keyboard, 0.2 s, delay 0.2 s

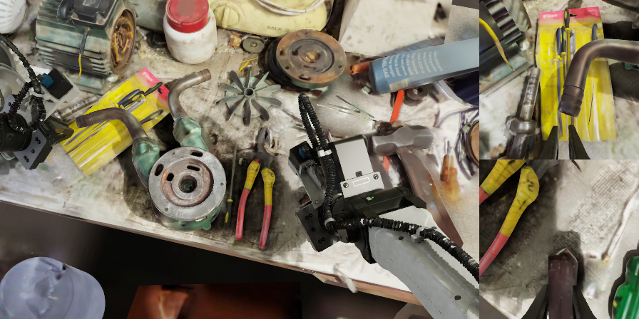R 124 777 220, -16 95 27, 86 0 50, 23. L -288 752 357, 46 79 41, 65 1 -76, 11. Camera 806, 0 93 38, 100 0 0

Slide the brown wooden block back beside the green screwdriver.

R> d6 w2 e7 x5 L> f1 x1
